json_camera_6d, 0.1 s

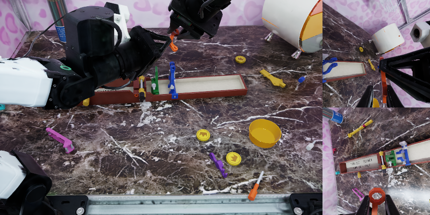R 33 -165 583, -43 23 87, 84 46 29, 19. L 4 -134 568, 67 -40 62, 49 -40 -78, 20. Camera 540, -2 -70 -72
{"right": {"position": [0.033, -0.165, 0.583], "rotation": [0.338, -0.855, 0.392, 0.839, 0.463, 0.286], "gripper": 0.019}, "left": {"position": [0.004, -0.134, 0.568], "rotation": [-0.562, -0.824, 0.071, 0.486, -0.398, -0.778], "gripper": 0.020}}

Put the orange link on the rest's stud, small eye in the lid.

{"right": {"position": [0.032, -0.163, 0.582], "rotation": [0.334, -0.854, 0.400, 0.840, 0.462, 0.286], "gripper": 0.013}, "left": {"position": [0.007, -0.138, 0.564], "rotation": [-0.584, -0.806, 0.101, 0.493, -0.451, -0.744], "gripper": 0.019}}
